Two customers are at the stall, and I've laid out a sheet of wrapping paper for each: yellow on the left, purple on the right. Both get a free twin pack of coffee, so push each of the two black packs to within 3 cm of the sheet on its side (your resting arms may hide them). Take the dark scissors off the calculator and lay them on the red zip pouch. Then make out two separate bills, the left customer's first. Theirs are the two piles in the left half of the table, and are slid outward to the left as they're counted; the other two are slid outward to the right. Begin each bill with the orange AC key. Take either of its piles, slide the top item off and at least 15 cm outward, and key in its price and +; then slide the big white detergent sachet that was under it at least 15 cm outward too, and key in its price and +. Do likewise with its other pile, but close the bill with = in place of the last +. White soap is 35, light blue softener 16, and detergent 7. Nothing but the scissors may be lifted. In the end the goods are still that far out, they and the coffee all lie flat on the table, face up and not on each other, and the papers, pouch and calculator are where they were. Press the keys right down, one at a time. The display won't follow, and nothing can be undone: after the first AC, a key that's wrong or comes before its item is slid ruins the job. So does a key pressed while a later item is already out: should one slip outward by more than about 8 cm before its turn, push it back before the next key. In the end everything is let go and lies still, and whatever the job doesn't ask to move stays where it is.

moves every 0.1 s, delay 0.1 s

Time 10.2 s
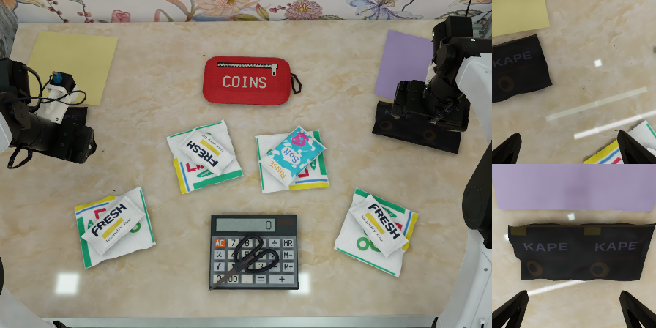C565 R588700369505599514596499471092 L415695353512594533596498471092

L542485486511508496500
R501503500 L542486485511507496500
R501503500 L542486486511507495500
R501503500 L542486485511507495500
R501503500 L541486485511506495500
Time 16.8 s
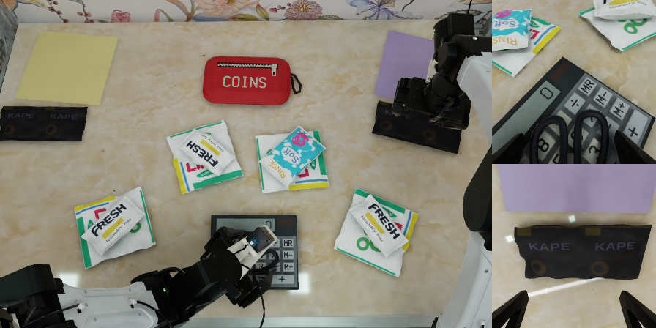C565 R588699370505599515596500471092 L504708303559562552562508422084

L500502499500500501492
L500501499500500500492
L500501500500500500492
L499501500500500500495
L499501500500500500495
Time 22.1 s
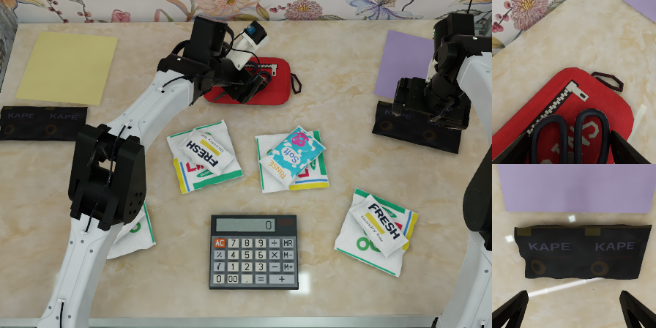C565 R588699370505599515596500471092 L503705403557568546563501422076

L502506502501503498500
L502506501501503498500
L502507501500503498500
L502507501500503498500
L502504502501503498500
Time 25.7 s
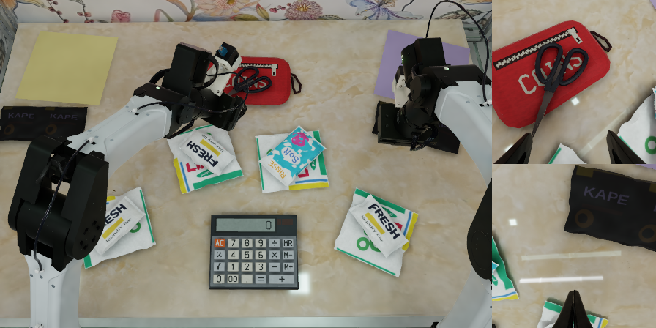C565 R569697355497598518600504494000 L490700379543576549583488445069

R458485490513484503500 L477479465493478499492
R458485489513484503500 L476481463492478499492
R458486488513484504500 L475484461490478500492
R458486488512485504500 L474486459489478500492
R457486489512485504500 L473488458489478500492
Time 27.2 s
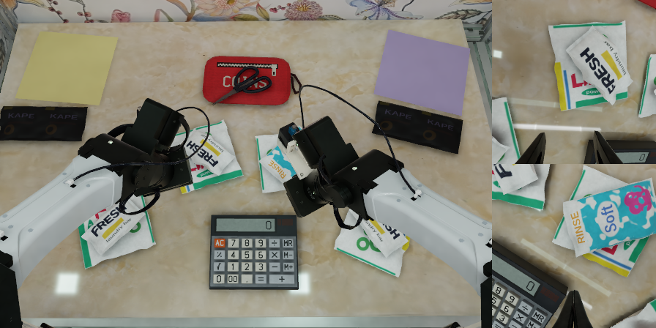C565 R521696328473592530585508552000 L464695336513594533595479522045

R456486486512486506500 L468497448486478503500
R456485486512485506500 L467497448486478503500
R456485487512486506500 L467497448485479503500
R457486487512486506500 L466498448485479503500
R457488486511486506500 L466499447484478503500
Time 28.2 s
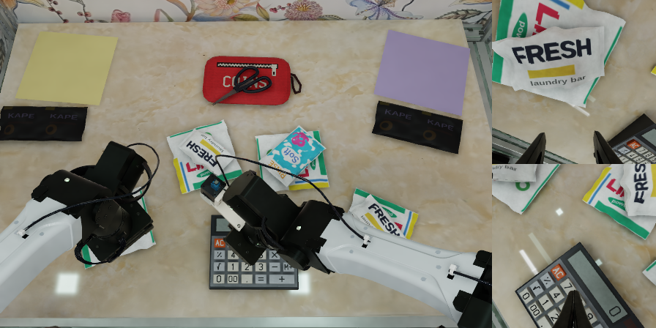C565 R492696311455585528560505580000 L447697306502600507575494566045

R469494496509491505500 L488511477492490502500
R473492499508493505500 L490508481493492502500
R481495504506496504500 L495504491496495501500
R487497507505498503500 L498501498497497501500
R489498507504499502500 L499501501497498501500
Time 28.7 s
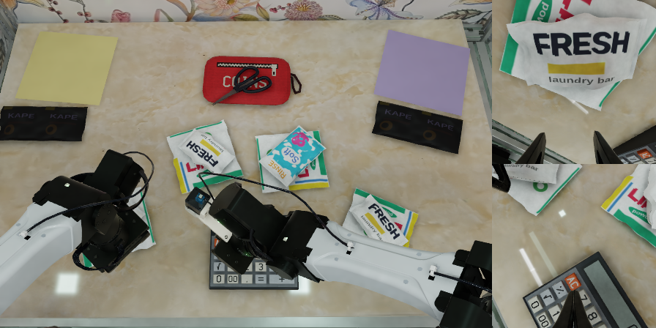C565 R487698308453584527553503585000 L445701303502600501569498573045

R490498506504499501500 L499499502497498502500
R490498506503499501500 L500496505
R490498506503499501500 L500495506
R490498506503499502500 L500495505
R490497505503499502500 L499496503
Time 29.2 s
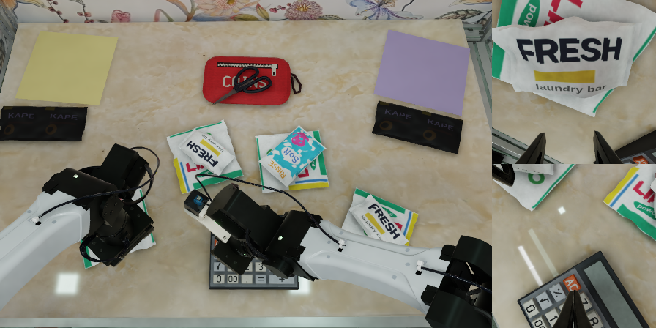C565 R487701308455585526553502585000 L446703306501600500568499573045

R490495505504499502500 L498495501
R490493505504499503500 L497495498
R490492505504499503500 L496494496
R490491505504499503500 L496494496
R490491505504499503500 L496494496
R490491505504499503500 L496494496
R490492505504499503500 L496495496
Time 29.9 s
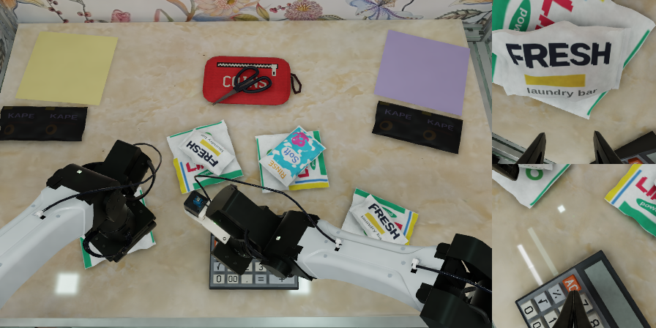C565 R486702308455585526553502585000 L447703307502600500568499573045

R492493505503500503500 L496496496
R496497503 L497497496
R499499501 L498497498
L498498499
hold
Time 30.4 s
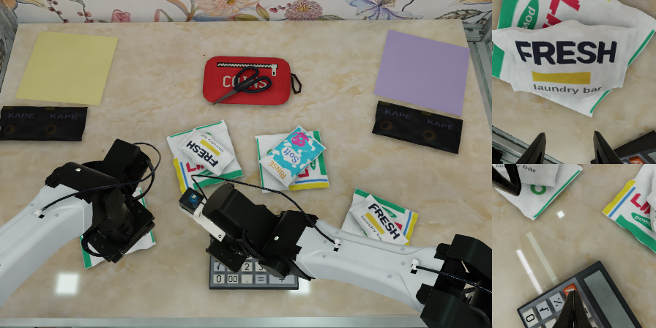C565 R484700309453583529553500585000 L446702306501600498567501574045

hold
hold
hold
hold
R501514497498500496500 L499509502495500494500
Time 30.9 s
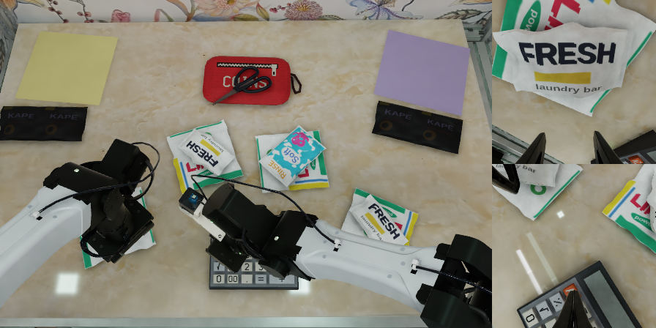C565 R484700309453583529553500585000 L446701306500600499567500574045

R502528495496499493500 L498516503490500488500
R507536492494499490500 L499524503487501485500
R513536491493500490500 L504527501487504484500
R517529490494500490500 L504518507492505486500
R522531487493500488500 L499510513495504488500
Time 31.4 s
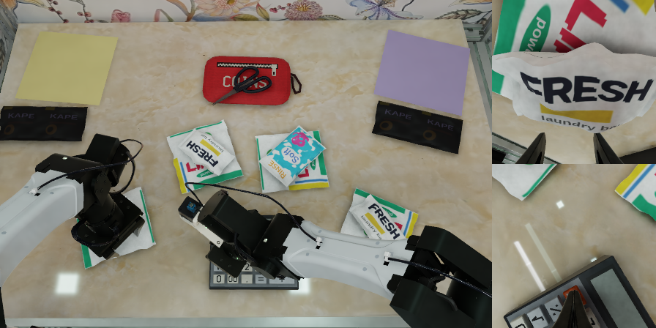C565 R485709308458587525552500585000 L442708307509599487564504577045

R519526489493500490500 L493504521498496490500
R516522490494500492500 L489502525498489491500
R509509494497500496500 L488503521498486493500
R503496498499500500500 L489503517498485494500
R498487501501500503500 L493503513498486495500
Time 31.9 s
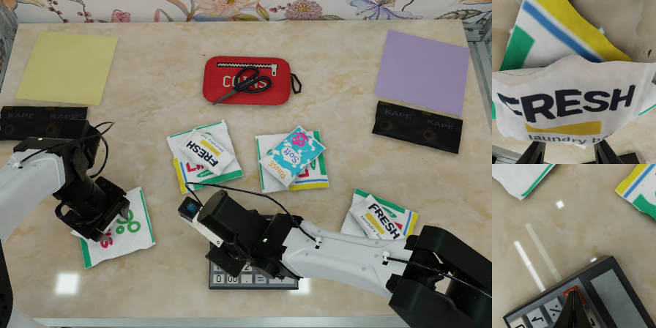C565 R485709308459587525552500585000 L435709316518597487555501584045

R496472502503500506500 L489505513498491496500
R495458503505500509500 L485507514498495497500
R493448504506500512500 L483508513498498497500
R508458496505500510500 L477510513498501497500
R523475487503500506500 L473512514498502497500
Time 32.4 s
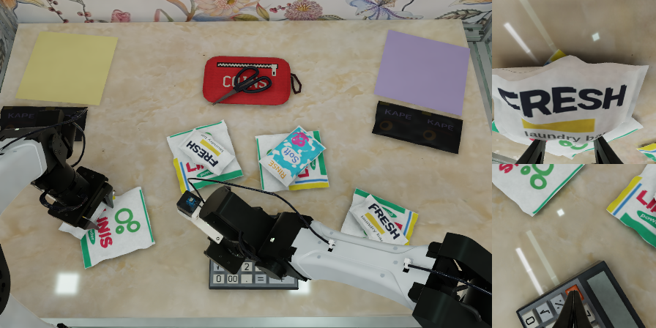C565 R483700309452583529552500585000 L428709322521597490544500590045

R537491480 L469514516498503497500
R542498477 L468514516498504497500
R540497479 L467512515499505500500
R540496480500501501500 L466510515500505504500
R529508486498501498500 L465508515502505508500
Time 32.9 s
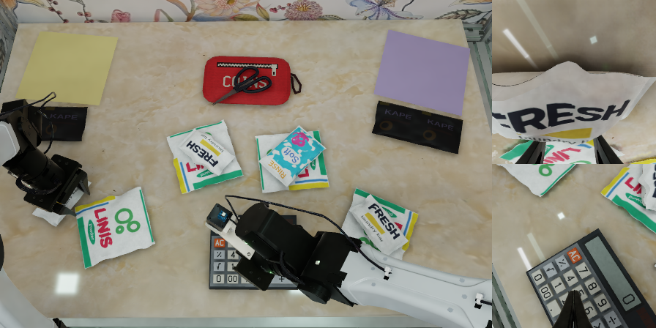C565 R496696301450581530552500585000 L414712330522597491542499591045

R520522490495501493500 L464507516503505510500
R512523495495501493500 L461508517503504512500
R510518496496501494500 L459509520504504513500
R509509498498501497500 L463509519504503512500
R508505498 L469509516504503511500
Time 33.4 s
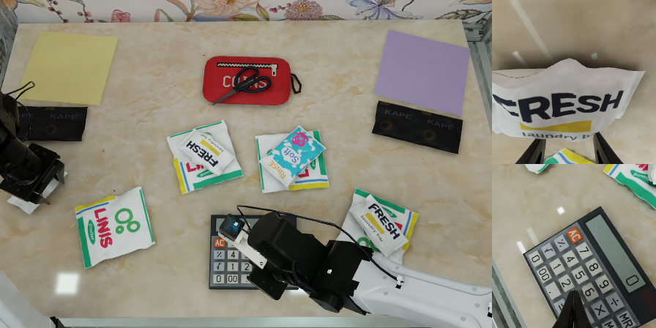C565 R501700298453583529552500585000 L400712336509599495543500590045

R508505498 L482503511503503507500
R508505498 L492497507501503504500
R507505498 L501484503501503502500
R505502499 L506474500
R502500500 L508473498
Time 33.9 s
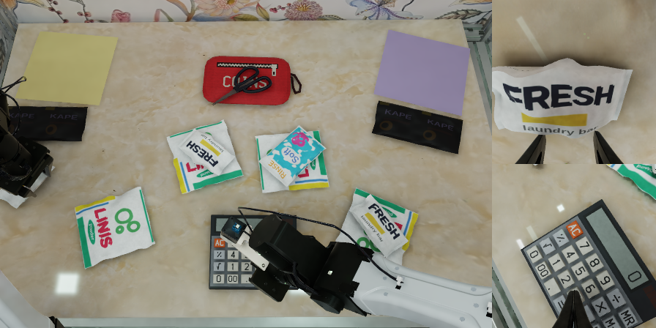C565 R502702298454585528552500585000 L394710339501600498544501590045

R501498501 L506470500503502501500
R500498501 L505473503505502501500
R500498501 L504477503506502502500
R500497501 L503480504506502502500
R500498501 L503483504505502501500
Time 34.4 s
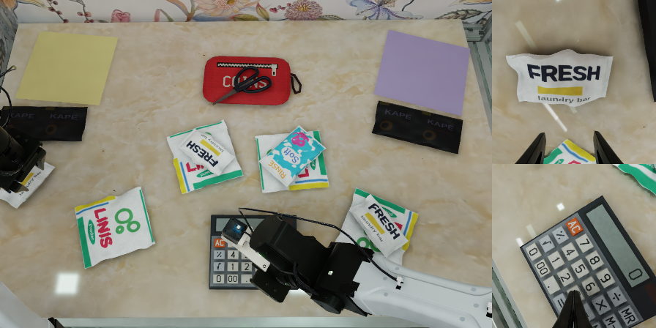C565 R502702297455585527552500585000 L394700338499600503544498590045

L503487504504502501500
L503489504504502501500
L503488505505502501500
L503487506505502501500
L503488506505502501500
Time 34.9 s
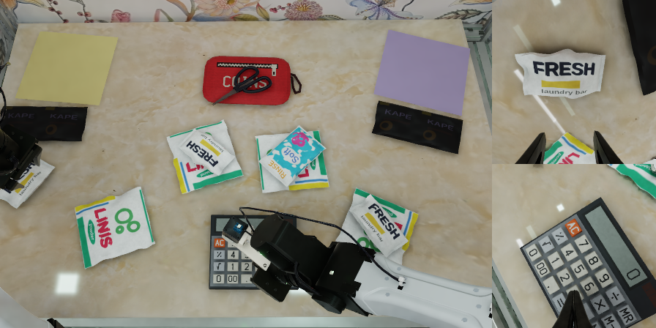C565 R502701298455585528552500585000 L394696338498600506544495590045

L503492505503502501500
L503495505503502500500
L503496505
L503496505
L503496505
L503496505
L503496505
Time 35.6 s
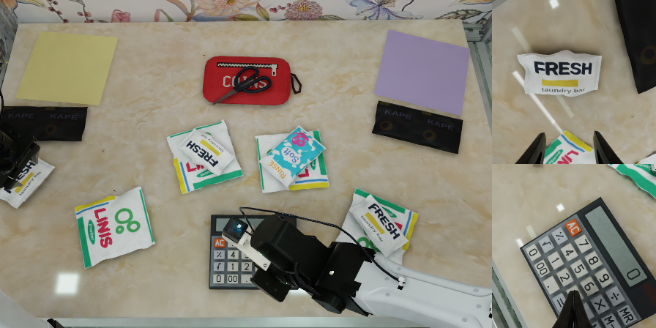C565 R503701298455585528552500585000 L394695338497600508544494589045

L503497504
L502498504
L501499503
L501500503
L501500502
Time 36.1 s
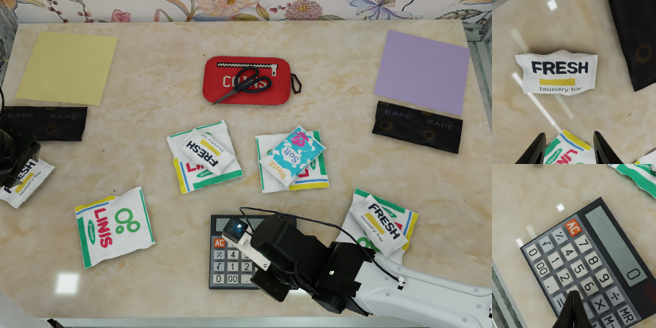C565 R503702298455585528552500585000 L394694339497600509546493589045

hold
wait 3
R502513499497500496500
R505527497495500492500
R512537493492500488500
R517538490492500487500
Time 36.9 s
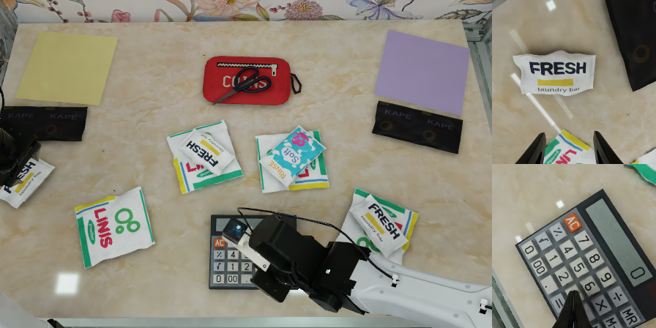C565 R504706297458587526552500585000 L395694339497599510546492589045

R521533487492500487500
R525531485492500487500
R522526487493500489500
R518521489494500491500
R510509494497500495500
R502497499500500500500
R495486503502500504500
R492472505505500508500
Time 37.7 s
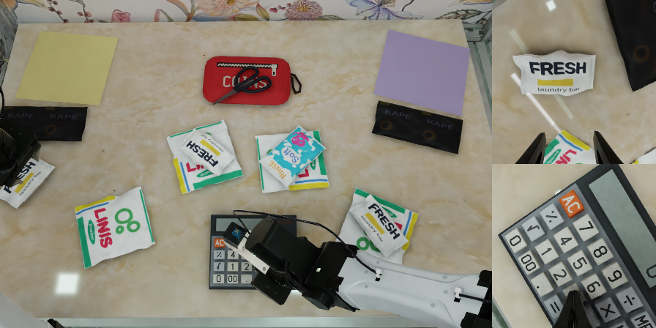C565 R505710297462590523552500585000 L395694339497599510546492589045

R490459506507500512500
R490453506508500514500
R486466510506500509500
R482481514503501504500
R477491519
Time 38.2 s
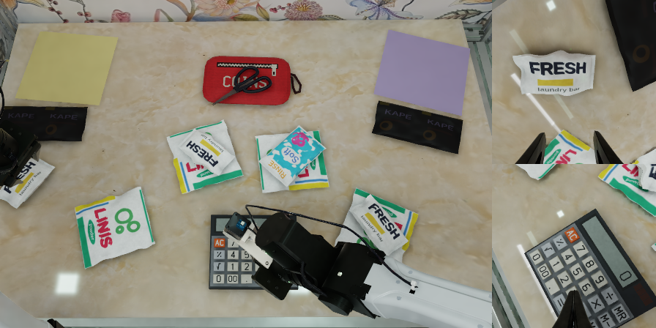C565 R501697299451581531553500585000 L395694339497599510546492589045

R475493521
R484507514498501498500 L503500498499505501517
R493521506496500494500 L507500496499511501517
R501533499494500491500 L512500494499518501510
R503538498493500490500 L515501491498523501500
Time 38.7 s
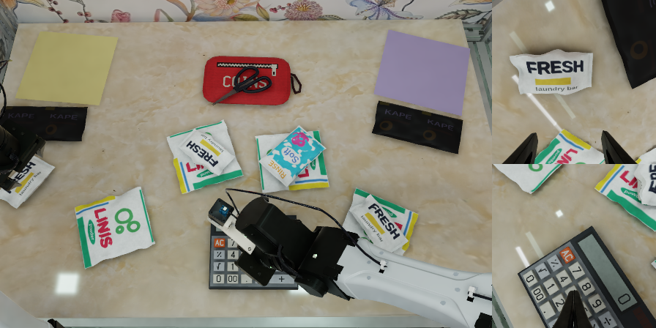C565 R496700304454584530554500584000 L396693340497599510551492586060

R507535495493499490500 L517503487497527501500
R511532492493499489500 L518506486497528501500
R515529490493499489500 L519506485496529501500
R520531486492499487500 L518506486497529501500
R517526488493499489500 L518505487497529501500
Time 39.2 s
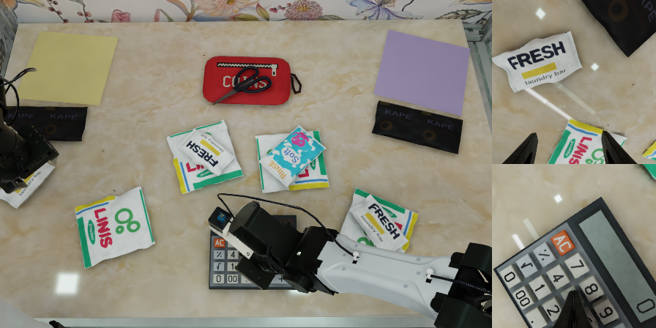C565 R498710303462589525554500584000 L402692337498599511575494566060

R514522490494499491500 L518506485496529501500
R506509495497499496500 L516505487497527501500
R499497499500499500500 L515506487496525500500
R494487503502499503500 L513506487496522500500
R491472504504499507500 L513506487496520500500
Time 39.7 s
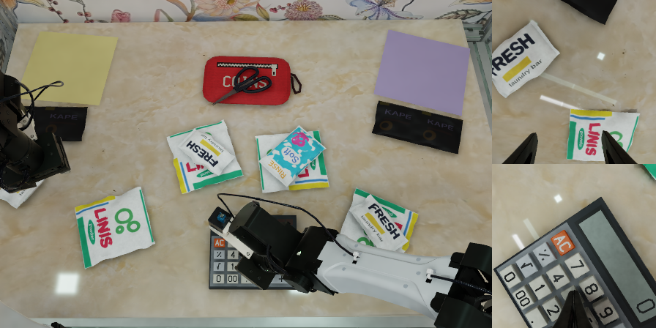C565 R498710303462589525554500584000 L408692335499599511592497538060

R489458505507499511500 L514506485496520500500
R488450506508499513500 L513505485496519500500
R500463496506499510500 L515505485496522500500
R512481486503498506500 L516506484495525500500
R523496477501498503500 L518507483495527500500
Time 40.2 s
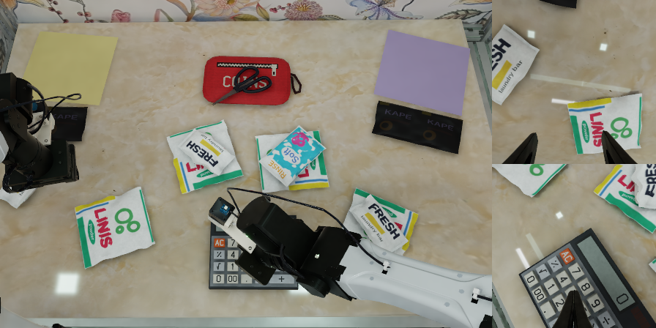C565 R497697304451581531554500584000 L412692333500600510599499514060

R526501474 L519507482495528500500
R524499474501498502500 L518506482495529500500
R521496473502497503500 L518505482495529500500
R516510479498498498500 L518505483495529500500
R511523487495499493500 L518506482495529501500
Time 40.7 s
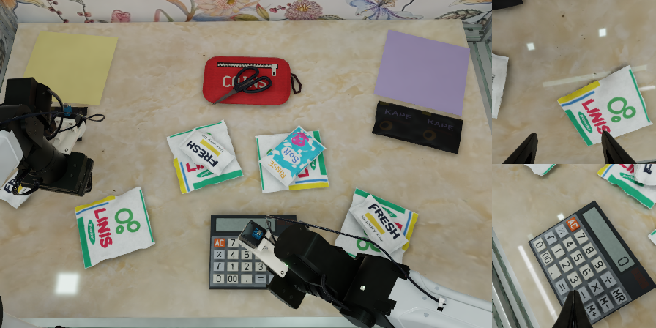C565 R508696294448579532552500585000 L419692330501600508598501480060

R510537494492500487500 L518507482495529501500
R513544495491500485500 L517507481495529501500
R518542492491500484500 L516506482495528501500
R522538488491499485500 L516506482495528501500
R526533484491499485500 L516506482495528501500
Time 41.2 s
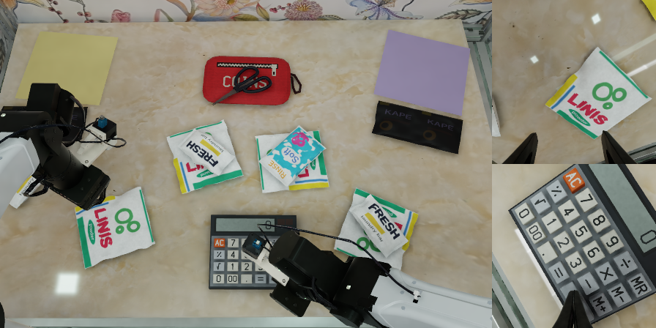C565 R512709292460589524552500585000 L426692327502600506585502447060

R530532482490499484500 L515506481494528502500
R526526484492499486500 L515507481494528502500
R521521487494499489500 L514507482494529502500
R514512492496499493500 L513508481495529502500
R507503495498499497500 L512508481495528503500
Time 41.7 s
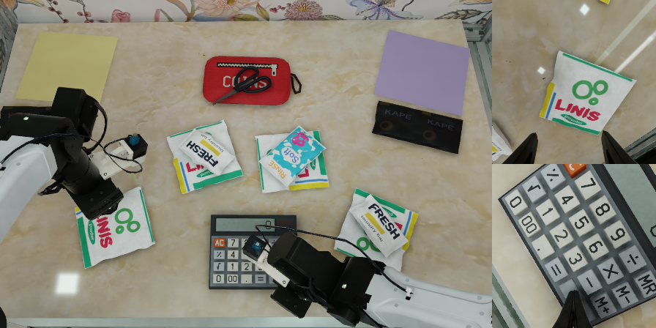C565 R513711291462590523552500585000 L434692324502600504561502421060

R500494499501499501500 L511513482495527503500
R495486503503499504500 L509517485495527503500
R492473505506499508500 L503522488495519502500
R490466506507499511500 L499524492497511502500
R490464506507499511500 L498524494497505502500
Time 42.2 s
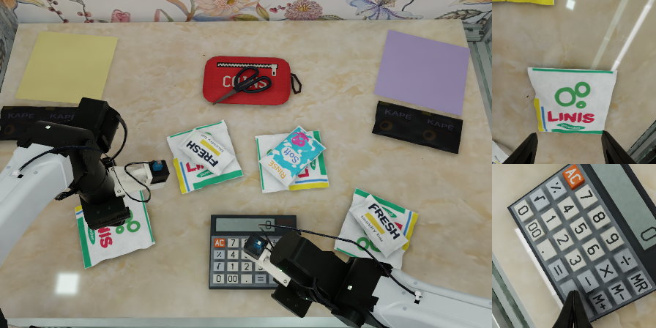C565 R512707292458587526552500585000 L439695320501600501534501406060

R492470504506499509500 L498523495497503502500
R495479503504499506500 L498519496497502501500
R497492501502499502500 L498516496497501501500
R499502500500499499500 L497514494496501501500
R500507500499499497500 L497513493495500501500
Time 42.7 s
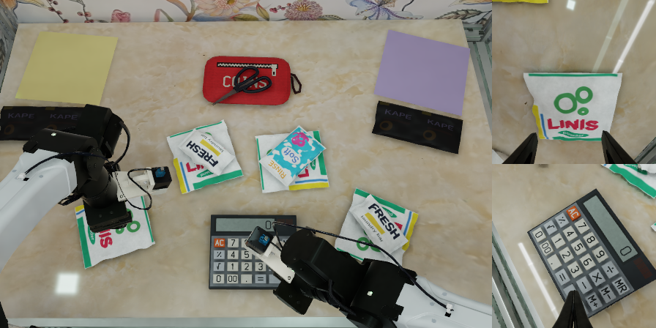C565 R510698293449581531552501585000 L439698320501600503531502405060

R500510499498499496500 L497513492495500502500
R501511499498499495500 L497513492495500502500
R501510499498499496500 L497511493495500501500
R500509499498499496500 L498506496
R500508499499499497500 L499502499
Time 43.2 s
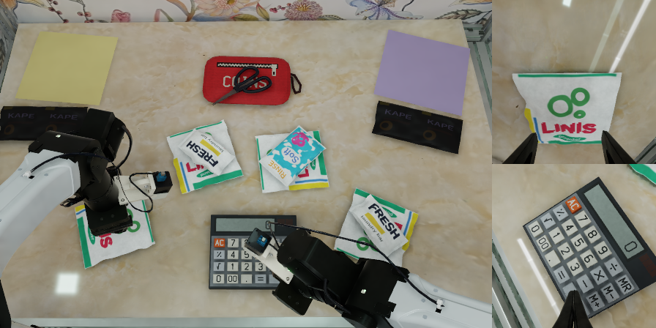C565 R510701293452583529552501585000 L438701319500600499531499405060

R500505500
R499502500
R498501500
R498502500
R498502500
hold
R498499500
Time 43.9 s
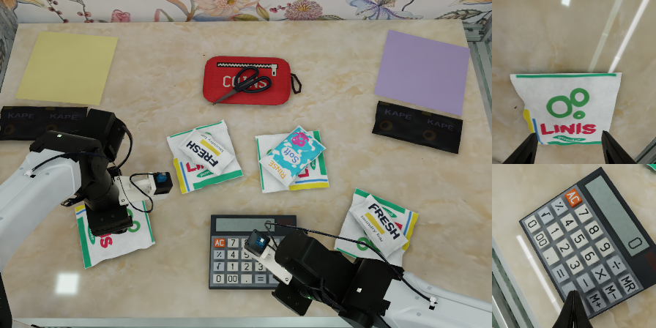C565 R511703293454585528552500585000 L438702319500600499531499405060

R498498501
R498497501
R498497501
R498498501
R498498501
R498498501
R499498501
hold
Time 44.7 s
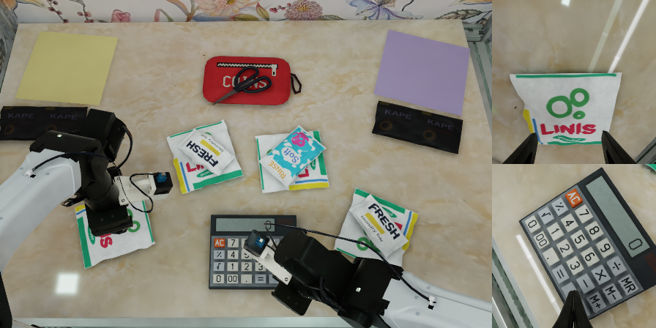C565 R511703293454585528552500586000 L438702319500600499531499405060

hold
hold
L499513500
L497526499
L496533498
L496531501
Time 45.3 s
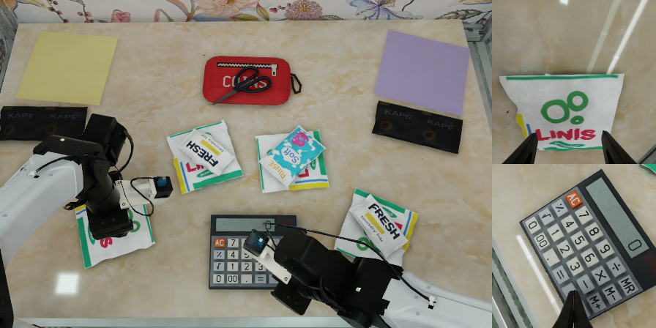C565 R511703293454584528552500586000 L438706317499600496531497405060

L497524504504500499500
L496522503505501499500
L493516497504500500500
L489514492503500500500
L479513484
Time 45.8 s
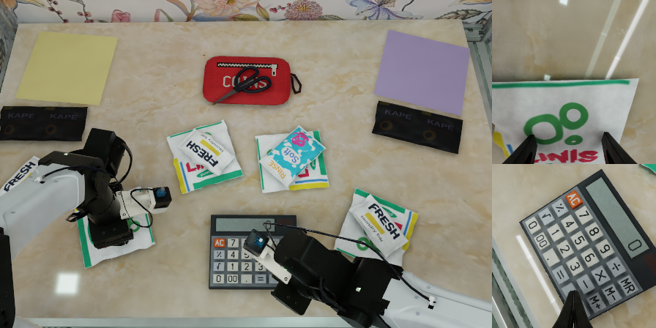C565 R511703293454584528552500586000 L436713316501600499530498405060

L470512476
L460512472497501503500
L455513470495502504500
L454513468493503505500
L455513467492504505500
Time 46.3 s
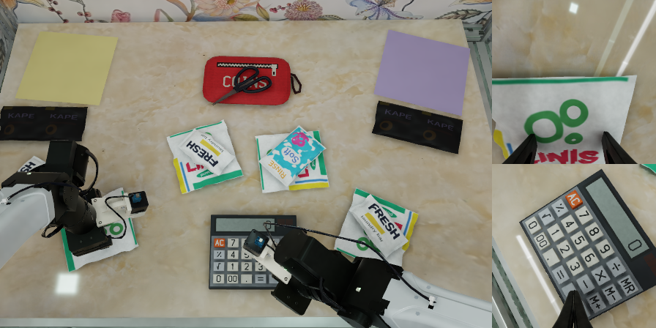C565 R511703293454584528552500586000 L426712314505600507533505406060

L455513466492504506500
L455513465491504506500
L455513465491505506500
L455513465490505505500
R496493503 L457513465490505505500
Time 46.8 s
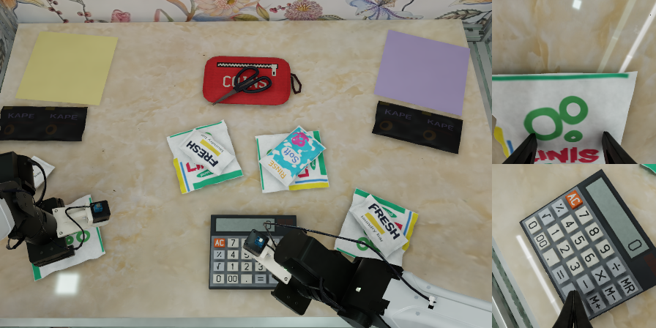C565 R511703293454584528552500586000 L410712310504599509534507406060

R492485506 L457513465490505505500
R484478512501501501500 L459513466490505504500
R481478515500502501500 L459513467490505503500
R479489518499502500500 L465513470490505503500
R479498520499502499500 L471513472490505503500
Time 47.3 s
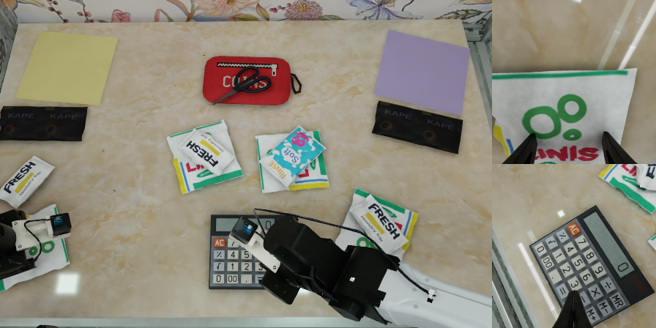C565 R504694297450581530552500586000 L393712304503600509533507406060

R477504522 L484501476490505503500
R474504523500502500500 L492489479490503502500
R473502523 L496479482491502502500
R476501521501502502500 L498472486493501502500
R480501519501502502500 L499468491496501502500
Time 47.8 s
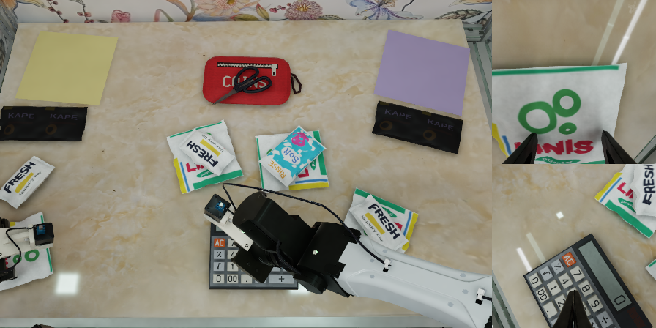C565 R493694305451582531553500585000 L388710299502600502530502405060

R487502513 L499474494
R493507508 L499478495500500503500
R498511504499501499500 L499482497501500504500
R500514503498501498500 L498481499503500505500
R501516502497501497500 L497481500504500505500
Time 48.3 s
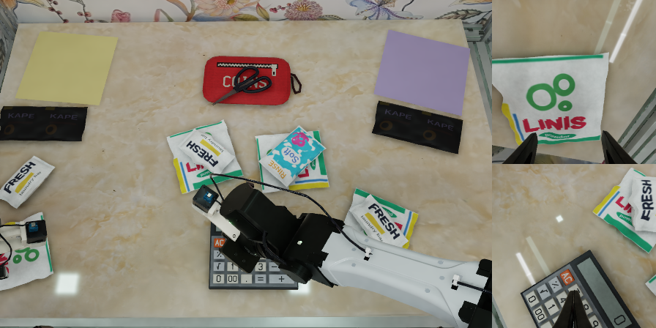C565 R489695309450581532554500584000 L387703298500600502530502405060

R502515502498501497500 L496482501504500505500
R502514502498501497500 L496483502504500505500
R501513502498501497500 L496483502505500506500
R501512502498501498500 L496484502504500505500
R501510502 L496487502503500504500
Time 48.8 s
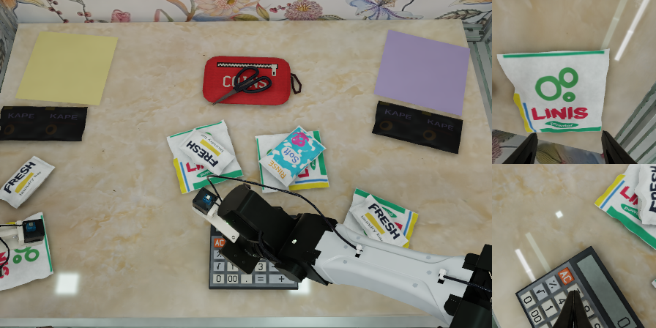C565 R490698308453583530554500584000 L387699299496600507530508405060

R501506502 L497491501502500503500
R501506502 L497492501501500503500
R501506502 L497492501501500503500
R501506502 L497492501501500503500
R501506501 L497492501
R501504500 L498495501
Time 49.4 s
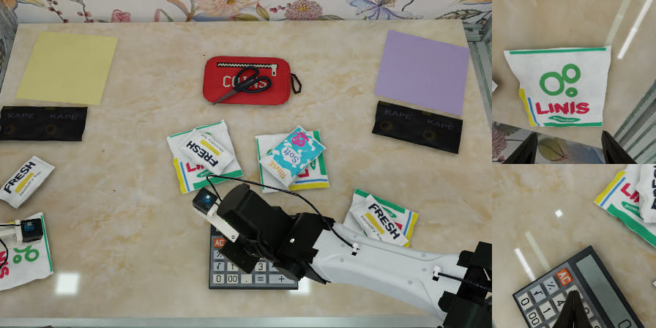C565 R490700309454583530554500584000 L386697299494599508529510405060

R500502500 L499498500
hold
hold
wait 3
R503514498498500496500 L507495505501499499495
R505527496495500493500 L513489509501498498495
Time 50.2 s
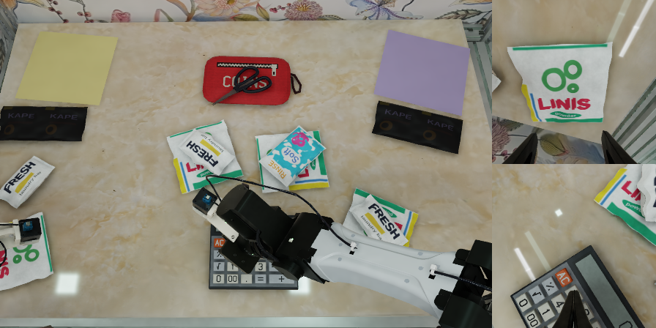C565 R490701309454584530554500584000 L386696299492599508529510405060

R510536493493500490500 L523489517501496497492
R514535490493500489500 L530492521501493497492
R518529488493500489500 L536497523501491495492
R523532484492500488500 L537500522501489495493
R520527486493500489500 L535501523501488495495
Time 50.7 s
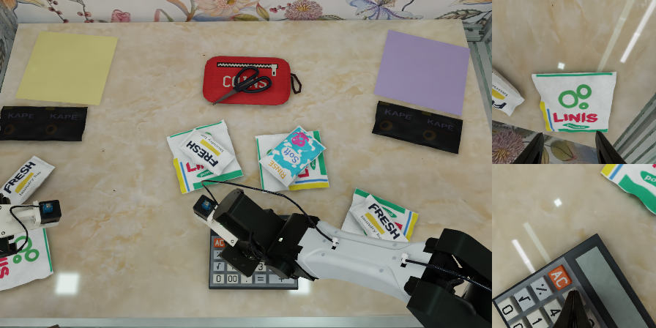C565 R491709308460588526554500584000 L396693307494599510529512405047

R517522488494500491500 L535503524500488494500
R510509493497500495500 L532504523500488494500
R503496497500500499500 L529503521500488495500
R498487500502500502500 L525503519501489495500
R496472501504500506500 L525502519501490495500
